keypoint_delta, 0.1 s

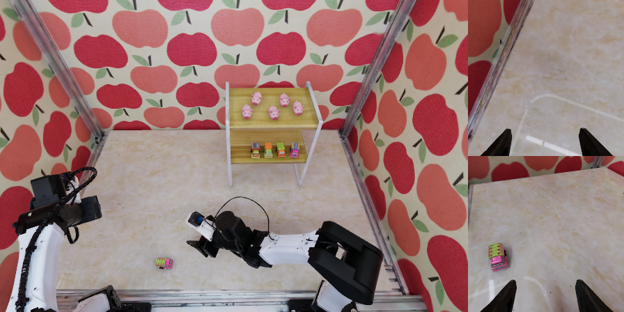R -123 783 318, -82 48 32, 37 -1 93, 62. L -453 713 362, -18 83 52, 94 -1 34, 69. Camera 890, 0 78 63, 100 0 0

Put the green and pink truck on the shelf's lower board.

R472508489499493455472493473 L500500500505500501496500498
